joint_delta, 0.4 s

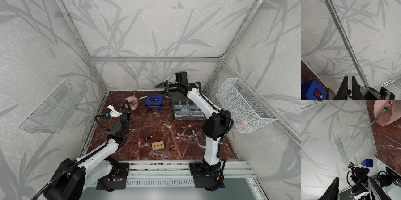R joints 20 119 116 -29 -63 80, 444 14 313, 7 97 -23, -34 -20 -92, 43. L joints -28 64 24 59 -28 -58, 341 214 312, 96 2 28, -25 -39 89, 5. Camera -45 55 798, 63 1 -77, 0 -100 -1

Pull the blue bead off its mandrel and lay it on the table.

R490504552403467511501 L470521518569455472495
